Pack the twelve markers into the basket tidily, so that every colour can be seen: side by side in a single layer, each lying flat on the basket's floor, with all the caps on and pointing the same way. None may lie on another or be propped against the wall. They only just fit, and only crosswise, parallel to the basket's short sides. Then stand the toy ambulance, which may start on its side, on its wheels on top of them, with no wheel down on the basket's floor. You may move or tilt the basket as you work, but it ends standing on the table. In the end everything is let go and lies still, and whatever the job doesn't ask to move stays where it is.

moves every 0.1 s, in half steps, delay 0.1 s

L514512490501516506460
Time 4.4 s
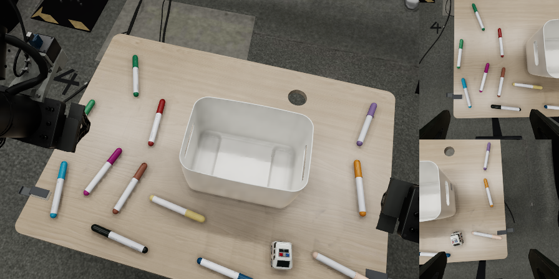C563 R575627288515587546595499469092 L441627326514588545596499472092

L526524481502534510460
L549556473502566518466
L564574468504594524484
L578598464500614527492
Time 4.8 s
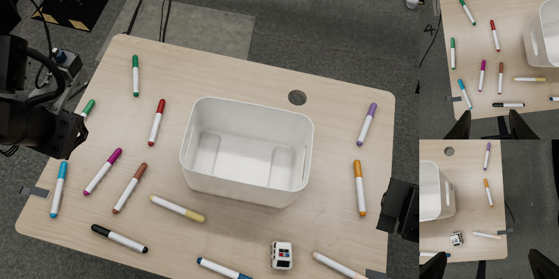C563 R575627288515587546595499469092 L447638323518591538586504450038

L582612467499624527500
L584612465500630525500
L583610463501632520500
L580608464502628516500
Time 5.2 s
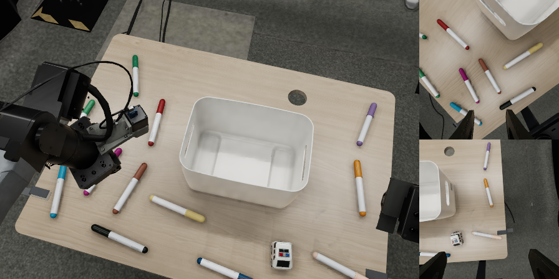C563 R575627288515587546595499469092 L460657317523595521539510408038

L578606464503624512500
L568594469504612507500
L559588473503600503500
L545572481502576501500
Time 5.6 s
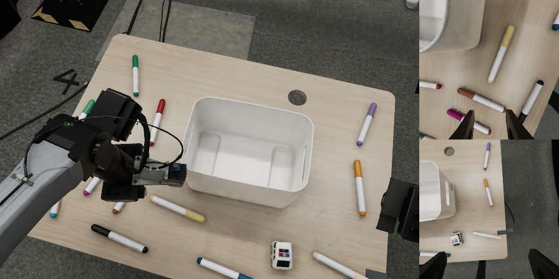C563 R575627288515587546595499469092 L471675313524597506482511402038

L535562485500556500500
L525544492499536496500
L519532493499522496500
L511518495499512494500
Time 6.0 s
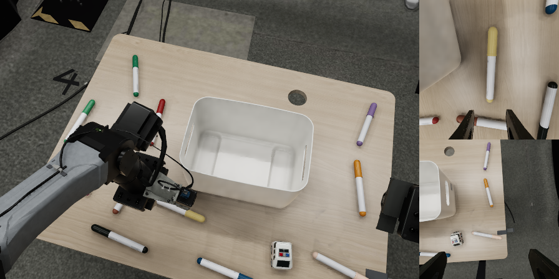C563 R575627288515587546595499469092 L474684312523597502462511408038

L507508496499506494500
L508502498499504494500
L508502498499504494500
L507500496499504494500
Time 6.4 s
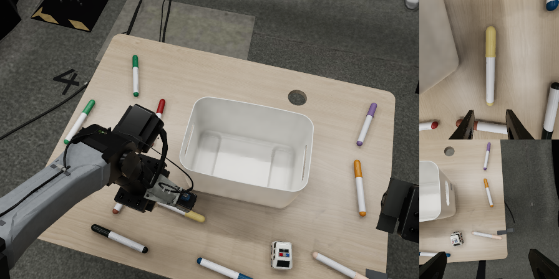C563 R575627288515587546595499469092 L474685312524597501461511409038

L509500496499504494500
L509500496497504495500
L509500496497504495500
L509500496499504494500
L509500496499504494500
L509500496499504494500
L507500496499504494500
L507500496499504494500
L509500496499504494500
L509500496499504494500
L509500496499504494500
L509500496499504494500
L509500496499504494500
L509498496499504494500
L507498496
L504498499
L504500499
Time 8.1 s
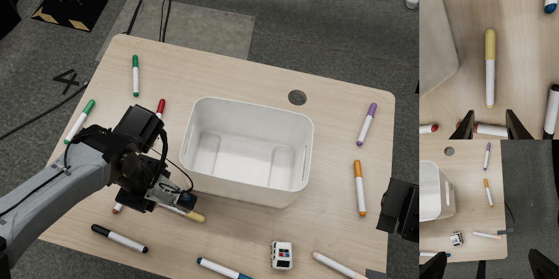C563 R575627288515587546595499469092 L475685312525597501460511409038

hold
hold
L510528500496500501500
L519558501492500502500
L518578498489498505500
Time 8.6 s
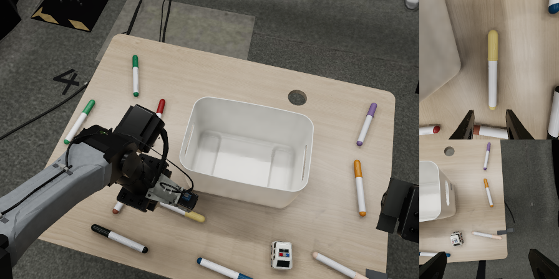C563 R575627288515587546595499469092 L476689313526597501460512409038

L516578492487498505500
L510556491492496502500
L507542494494496501500
L504522493
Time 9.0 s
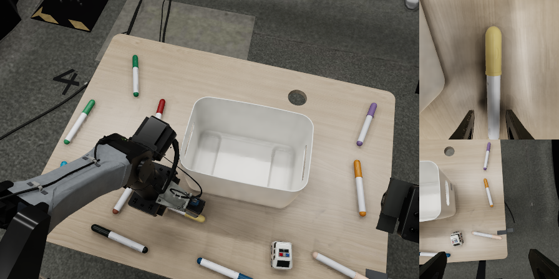C563 R575627288515587546595499469092 L478700313524597497459507409038

L505510495
L503506495
L505506495
L505506495
L505506495
L503506495
L505506495
R505514521500500500460 L505506495498498500463
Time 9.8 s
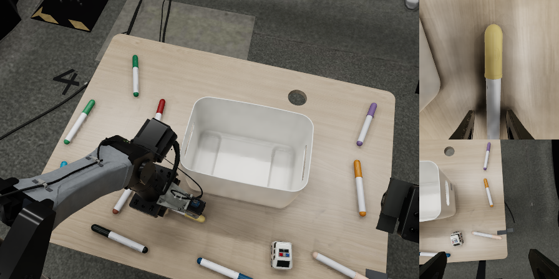C563 R575627288515587546595499469092 L478700313524597497459507409038

R508530541498500500460 L505506495498498500463
R520560580497504503470 L503504495498498500487
R522580606495506505487 L501504496496498501488
R530580622497510503494 L511472510503498497488
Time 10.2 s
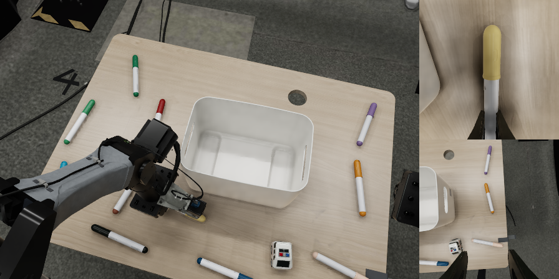C563 R578635299515587546595500470041 L478701313524597497459507409013

R534568630502512501500 L518438524511498493488
R536568629502514501500 L510416508513498486490
R538570629502514501500 L503402495517500479490
R539570631502516500500 L494370485521488470490
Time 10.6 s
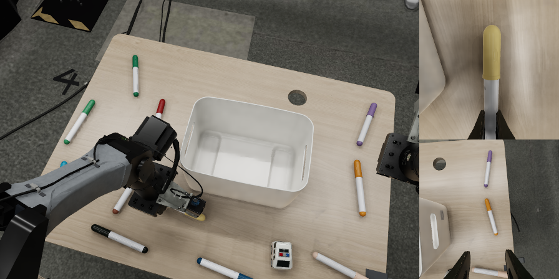C563 R584651321515589543594501465041 L478693312527596500459511409013

R537570631502516500500 L488354478522478464490
R537568631502516500500 L488330493510444475490
R537568631504516499500 L496312507496414484490
R534562619506514499500 L515322527484390496490
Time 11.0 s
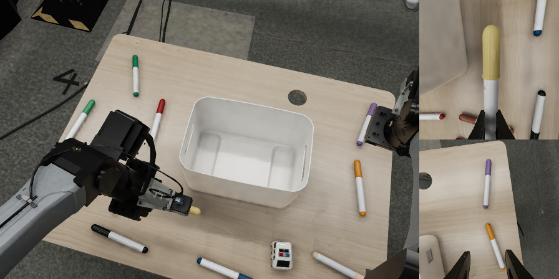C563 R590667341516591539591501459041 L475669308535593509479517404013

R529558606506514499500 L525340533480376503490
R521548583506510499500 L547398546476366504490
R516544564505508497500 L563440565481358505490
R506546533502506500500 L583474576487360505490
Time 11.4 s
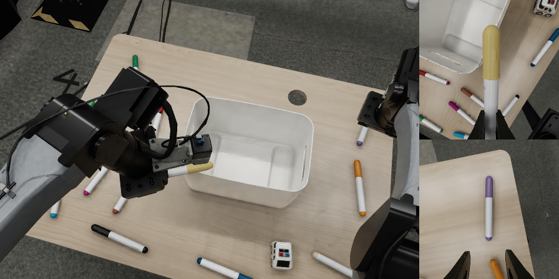C563 R595680354518591537589501454041 L484649313524596515533506406013

R500550515498504500500 L593488584493366504490
R501532506 L588498581500378502490
R508526498496504499500 L579504575506390499490
R508518500 L558504560510404498490
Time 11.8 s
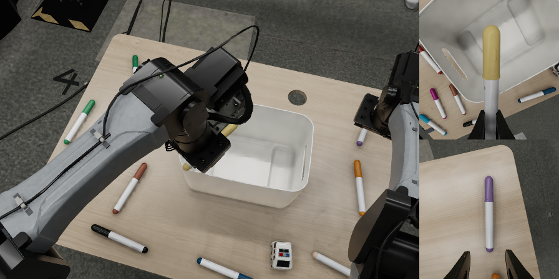C563 R595684355518591537588501453041 L501651323510598518578504438013

R506514500 L543504549514416497490
R504514501 L528502536514434499490
R505512503 L518500531512448499490
R504512501 L497506521509464504490
